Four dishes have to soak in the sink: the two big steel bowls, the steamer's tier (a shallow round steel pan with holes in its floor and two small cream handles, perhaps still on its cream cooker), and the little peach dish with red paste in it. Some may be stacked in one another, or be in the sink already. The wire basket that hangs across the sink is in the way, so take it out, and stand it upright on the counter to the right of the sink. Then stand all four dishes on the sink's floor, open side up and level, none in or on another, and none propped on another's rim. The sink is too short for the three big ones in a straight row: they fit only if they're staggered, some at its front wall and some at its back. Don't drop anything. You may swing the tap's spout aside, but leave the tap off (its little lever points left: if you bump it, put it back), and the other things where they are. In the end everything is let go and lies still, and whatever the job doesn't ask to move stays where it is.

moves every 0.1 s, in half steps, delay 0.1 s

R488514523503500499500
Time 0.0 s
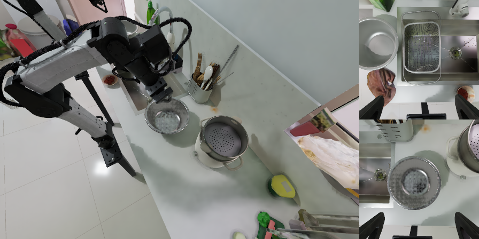C558 R500599343540588526553501415094 L405599490540588523553498415094

R474526545506500501500
R455542576509502501500
R448540590514506497500
R444542604519512493492
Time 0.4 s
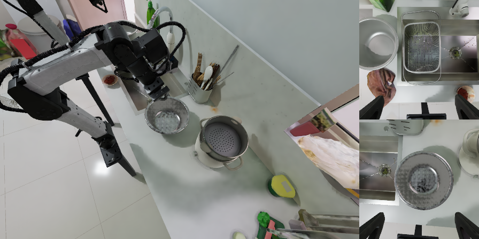C558 R494606352534590528558504418094 L405599490540588523553498415094

R448544614521516492492
R453548621521520492489
R457546626524522491493
R458546627524524491488
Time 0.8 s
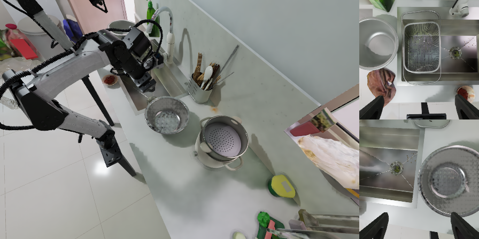C558 R480617371531589533561508421082 L405599490540588523553498415094

R461550631525526494492
R461556634524524496488
R459556634525524494492
R456554638526522495488
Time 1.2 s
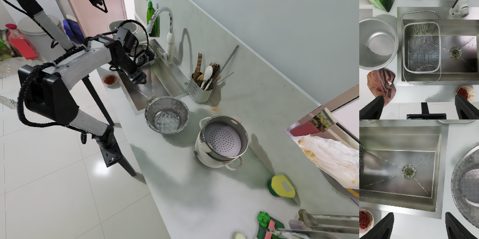C558 R469629391532587538559513420067 L405599490540588523553498415094

R453552640526520495492
R454552641526520495488
R455548644525518497492
R456538654528516496489
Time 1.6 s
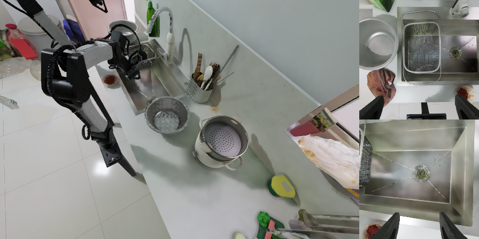C558 R458643410533585540557516419051 L405599490540588523553498415094

R456524661533516497493
R455524663531514496500
R454530660527512498500
R458534655524512499500
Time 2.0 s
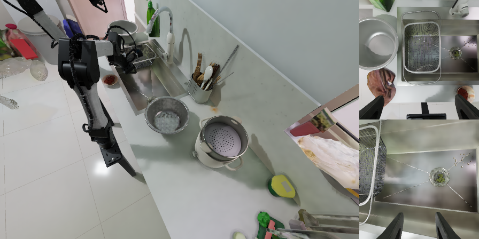C558 R448653433534582546555522420043 L405599490540588523553498415094

R460536647523512498500
R465534631520510498500
R468532619518510497500
R478530599514510497500
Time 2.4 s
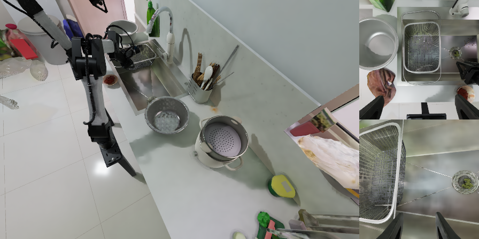C558 R440662456534579552554529421043 L405599490540588523553498415094

R487532586511508497500
R501534559505508496500
R513538539500508496500
R515528517499506494500
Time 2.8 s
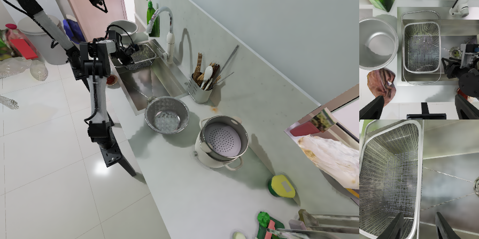C558 R437667470533575557552535423043 L405599490540588523553498415094

R514518504496506495500
R510508499499506494500
R510506499499506494500
R510506499499506494500
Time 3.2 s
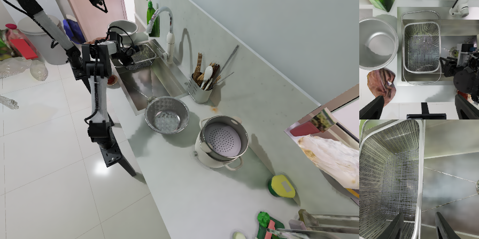C558 R437669471534575557552535422043 L405599490540588523553498415094

R512506500499506494500
R509506501498504496500
R506508499
R504506498
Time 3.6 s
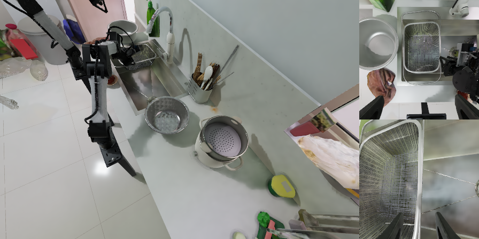C558 R438669472536575556552534422043 L405599490540588523553498415094

hold
hold
hold
hold
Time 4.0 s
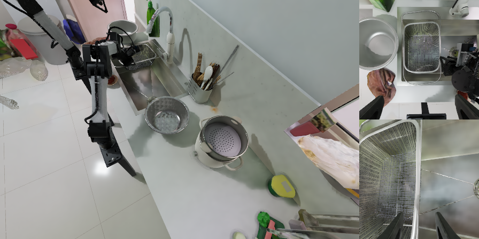C558 R438670471537575555552533421043 L405599490540588523553498415094

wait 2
R507520516500502500500
R513540532502504501500
R522554537
R530560531
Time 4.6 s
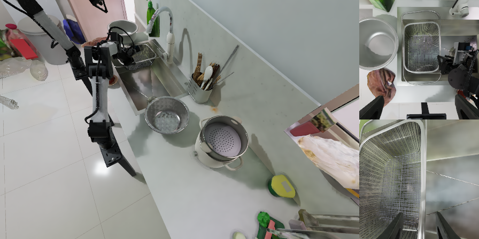C558 R438672475536574556551535421043 L405599490540588523553498415094

R533546523
R531530522
R518512513
R508502505
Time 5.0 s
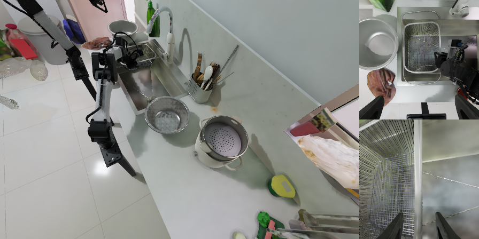C558 R442681479538574555549534420043 L405599490540588523553498415094

hold
hold
hold
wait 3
R502500501497498501460
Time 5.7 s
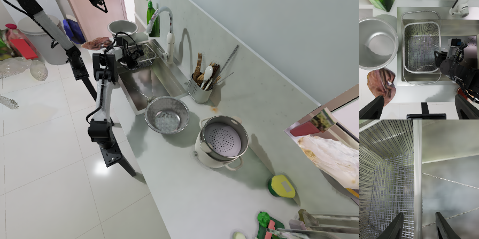C558 R442681480538574555549534420043 L405599490540588523553498415094

R500500500497498501460
R499498502500498500480
R497504501500500500492
R497504501500500500492
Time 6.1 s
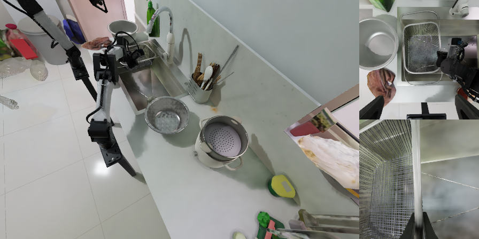C558 R443680480537575555549534420009 L405599490540588523553498415094

R497504501500500500492
R494492491
R488478481
R481462467
R473442453
R474430455
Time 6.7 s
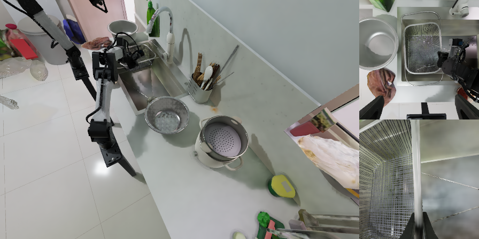C558 R443681477538575554550533420009 L405599490540588523553498415094

R470420460
R474426477
R480430487509502501492
R485434498511502502492
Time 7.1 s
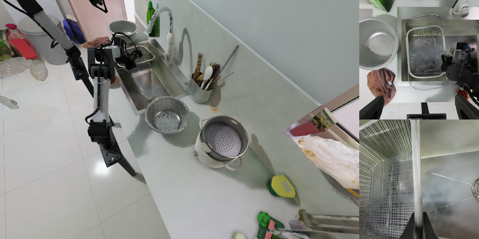C558 R441679471538577551551529419009 L405599490540588523553498415094

R488436500511504502492
R489436503511504502492
R489434503511504502492
R491436504511504502492
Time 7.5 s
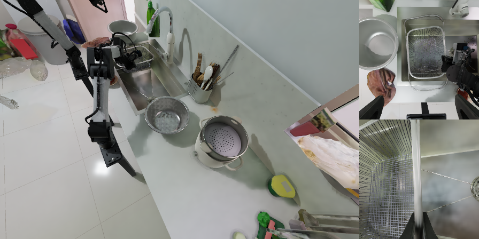C558 R440679470538577551551528419009 L405599490540588523553498415094

R493440507513504501492
R498446515515504502492
R501452522518504502492
R503458525518504502492
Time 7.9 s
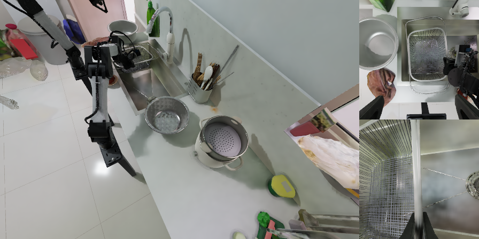C558 R439676468537579549551527418009 L405599490540588523553498415094

R502468523514502500492
R503478521513502499492
R503486518510502499492
R503488514508500498492
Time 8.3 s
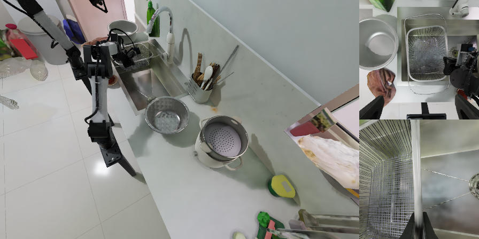C558 R439672469537577552550530419009 L405599490540588523553498415094

R503492511
R503494507
R502498504
R502500501
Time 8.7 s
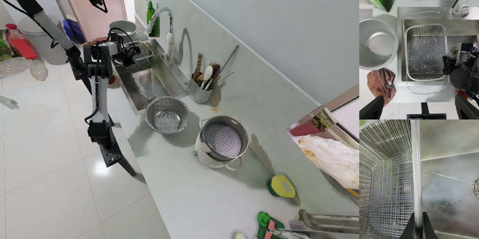C558 R439671471538575554549533420009 L405599490540588523553498415094

hold
hold
R501476494498492499492
R499450490498486499492
R497426486499484502492
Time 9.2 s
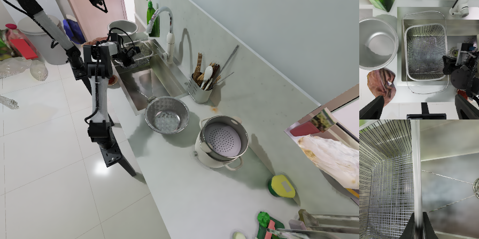C558 R439670471538575555550533420009 L405599490540588523553498415094

R493414484499484502492
R489418479495488504492
R486436473491492504492
R479450461485498505492
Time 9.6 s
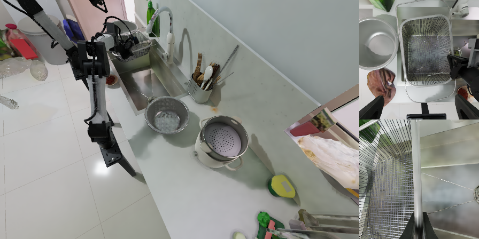C558 R439653471536571561554537424009 L405599490540588523553498415094

R472450454485502505492
R471442433487514506492
R466428415491524506492
R480438381494536506492
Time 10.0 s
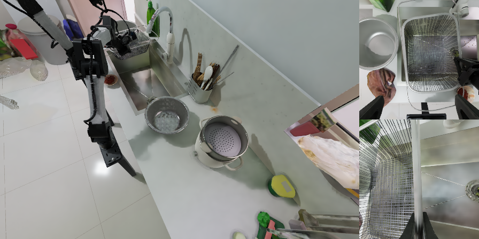C558 R437645466537574556552534422009 L405599490540588523553498415094

R499456354497546505492
R529496325493552503492
R550530314488556500492
R562552317487554499492
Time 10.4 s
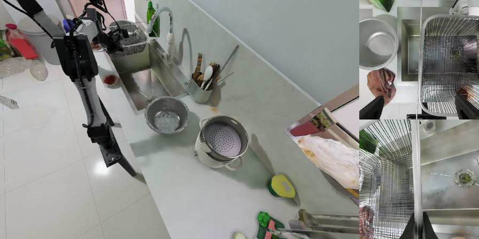C558 R434632446544573553537539416009 L405599490540588523553498415094

R566554319488554497492
R572542321489550498492
R576524321490546496492
R584500324492544495492
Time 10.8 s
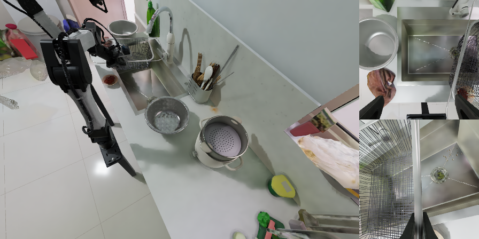C558 R441636420552575541517538409009 L405599490540588523553498415094

R595488326488542493492
R600474329484538492492
R600470329478534491492
R598464332473532490492
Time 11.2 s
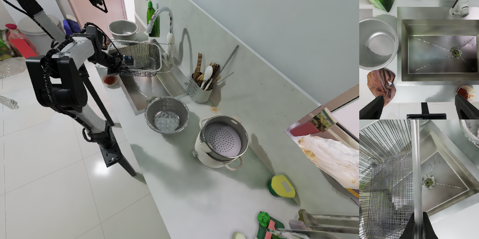C558 R454627397557574537500545411009 L405599490540588523553498415094

R595462333469530493492
R593462336464530494492
R589460339461528495492
R582454346461528499492
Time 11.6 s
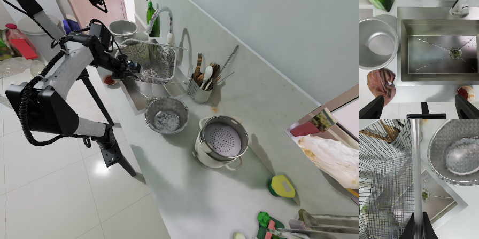C558 R469615375564572528484548414009 L405599490540588523553498415094

R578446353466526502492
R571448356468526506492
R566456360469526511492
R558470366472524515492
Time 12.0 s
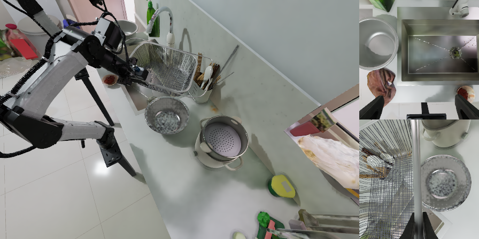C558 R485601352572569510467547418009 L405599490540588523553498415094

R555480374474522519492
R549496380477522521492
R548504386483520523492
R544518388488520523492
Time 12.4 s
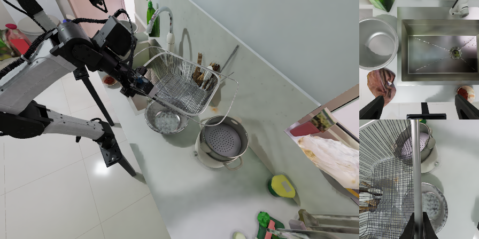C558 R495592327572569488447542426009 L405599490540588523553498415094

R547526390493518522492
R543540390497514520492
R544546388502510515492
R535562387504504512492
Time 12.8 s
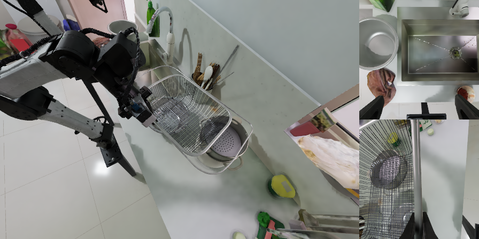C558 R497592303563571469429536439009 L405599490540588523553498415094

R528580388507498511492
R518600391508492510492
R513604395510486504492
R520618407508482498492
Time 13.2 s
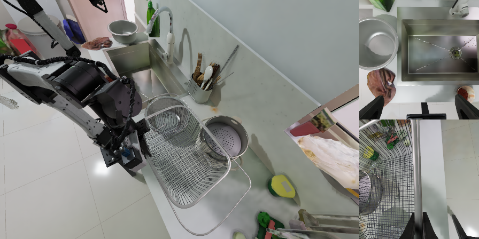C558 R494603279552574458418530451009 L405599490540588523553498415094

R529628416508480495492
R543638439508478491492
R553642453507478488492
R561636467507480488492
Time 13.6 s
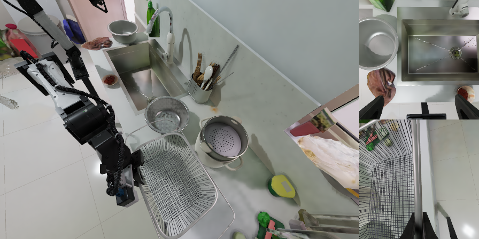C558 R491622264548576457416528454009 L405599490540588523553498415094

R561628474509484489492
R557612484508486486492
R552600488508488486492
R545590495510490487492
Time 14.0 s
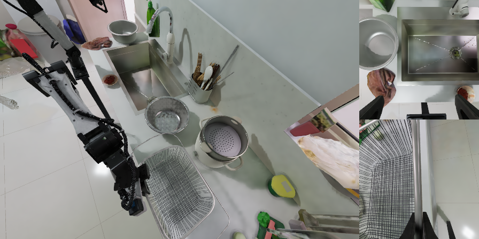C558 R494641259549576457416527452009 L405599490540588523553498415094

R541584502512490489492
R535576508512490491492
R532574513512490491492
R528568515514492492492
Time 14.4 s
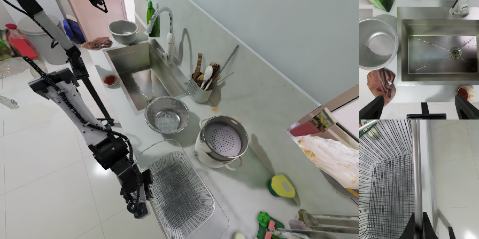C558 R497650256551574456417528452009 L405599490540588523553498415094

R524566518516492493492
R521562520518492494492
R520560522517492496492
R516554524518492497492
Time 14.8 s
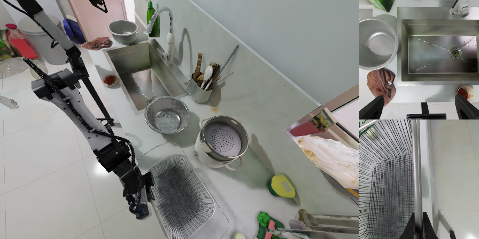C558 R498654255552572455417529452009 L405599490540588523553498415094

R515550526518492497492
R514546527518492497492
R512546526520492498492
R511546528519492500492
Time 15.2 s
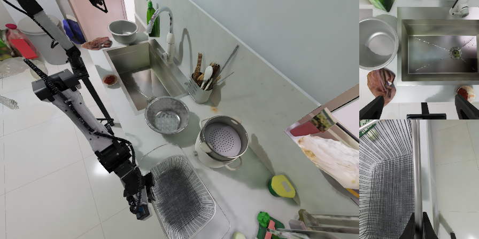C558 R499654255553571454418529451009 L405599490540588523553498415094

R510548530521490501492
R510542530519490500492
R509528527515492498492
R510510518509492496492
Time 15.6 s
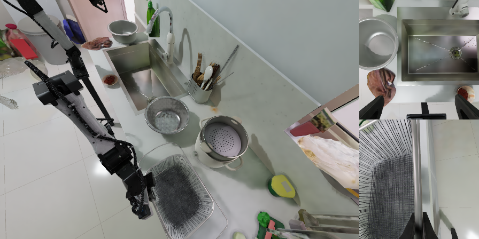C558 R499659257552575458418531452009 L405599490540588523553498415094

R508502510505494496492
R505500503
hold
hold
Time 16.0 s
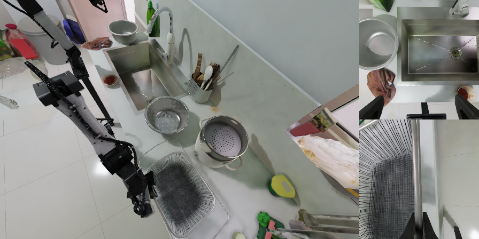C558 R500660259555575462420534451009 L405599490540588523553498415094

hold
hold
hold
R498500499499500502534 L501516475503502507500
R498500499499500502534 L506532449507504511500
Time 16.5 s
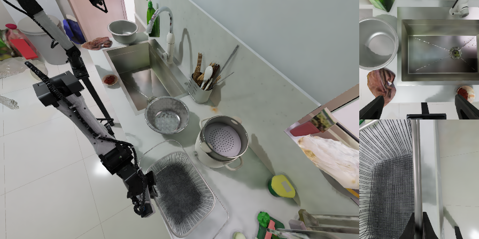C558 R501660259556574463420535451013 L405600490540589523553498415094

R494502501500502504524 L506556414512506519500
R485512505504502509500 L501562397518502523500
R481514507505502510500 L501568390524496522483
R481512504504504509500 L501574392527490521483
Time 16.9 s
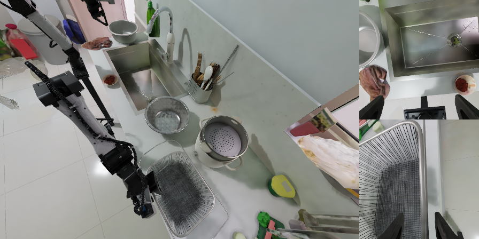C558 R502658258558572462422536449041 L408610473532592521541506409090

R478498510504502509500 L502582398527484517474
R473480509502502508500 L505584402525480513483
R470460507 L510586400522478509474
R465446504 L514590398522478509482
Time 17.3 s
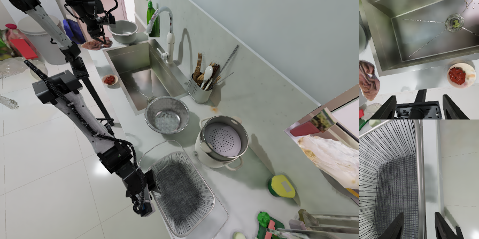C558 R500657260556574463421536450041 L409624450522594527532520407057

R456428506 L514588391525482509474
R450416516502498508500 L513586388527486510483
R487404536503482514500 L510580386531490515488
R525402558506470520500 L510570386534492517500
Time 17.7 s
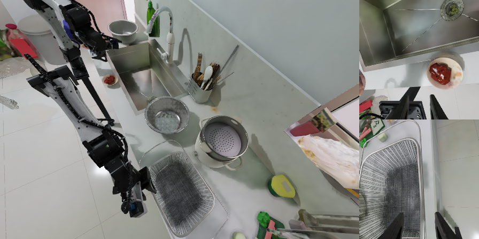C558 R496643259556572459420535451041 L412641428512592537528533410027

R575428573508458529507 L513550393534496517500
R605460582507452535507 L503540408537500521500
R613488575504454543507 L489532439538500522500
R611494564498458541500 L480530460541502525500
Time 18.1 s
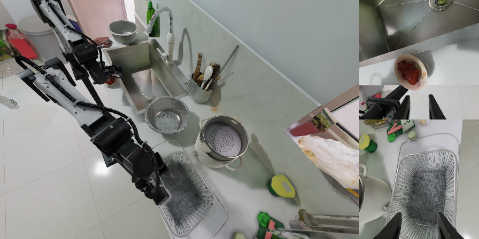C558 R512625269561575473432531434049 L417654406506588547523545414025

R606472557491458537506 L474524500534500521500
R603458555485456531500 L472520530529498518500
R599458557482452529500 L474502542522498514500
R595468559479448529500 L475496541520498513500
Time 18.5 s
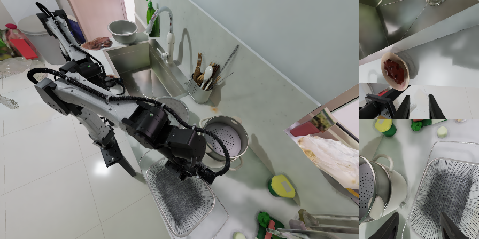C558 R535615279558580484447522418055 L417661399502584554519553417025

R585508556478450531500 L478492536519498512500
R579542551479452534500 L480490532519498512500
R562570541482458533500 L480490532519498512500
R557576533482464529500 L480490532517498511500
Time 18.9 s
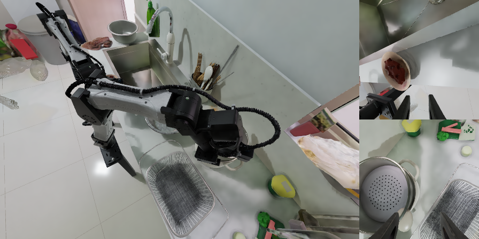C558 R553610289556582491468511406055 L416661400501584555519553418025

R542568524484470525500 L480490532517498511500
R536554518486474519500 L481492531517500511500
R520538510489482514500 L486492527514500508500
R503532502492490514500 L490494520511500505500
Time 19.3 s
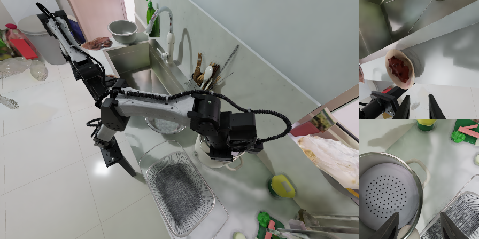C558 R562617293551586494482504402055 L414661402499582558518557420025

R496530500493494512500 L497494512508500503500
R497528498494496510500 L500496507
R497530498495496511500 L502498504
R497530498495496511500
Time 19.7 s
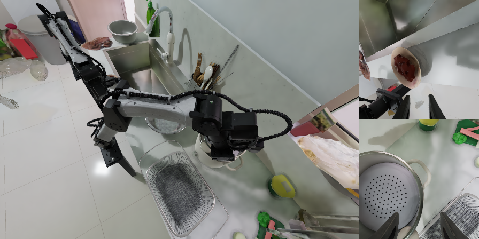C558 R562617293551586494484503401055 L413660404497579561516561422025

R497528501495496511500
R497522501497498508500 L502498497
R499508502 L502500497
L502500497
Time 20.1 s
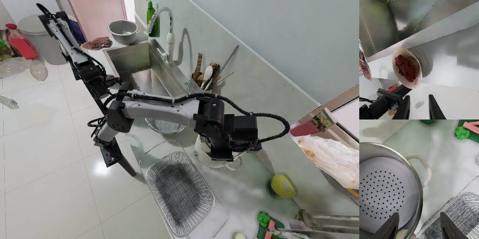C558 R562621293547588493486500401055 L413660404497579562516561423025

R498496499 L502500497
R500496500 L502500497
R500496500 L502500497
R501496498 L502500497
R500496500 L502500497
L502500497
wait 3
L501522513
L500544531
L500562542
L501564543
